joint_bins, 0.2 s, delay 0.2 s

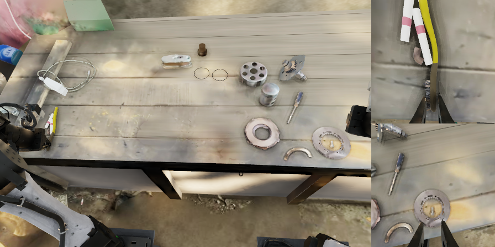R joints -25 78 58 -36 -7 -10, 325 -378 142, 54 -12 -83, -22 -98 0, 20. L joints 49 118 83 -46 12 44, 296 546 21, 25 -1 -97, 7 -100 3, 13. Camera -2 -8 700, 49 11 -86, 6 -99 -9

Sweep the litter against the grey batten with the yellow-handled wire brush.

128 128 128 128 128 128 54 132 135 140 122 128 136 0
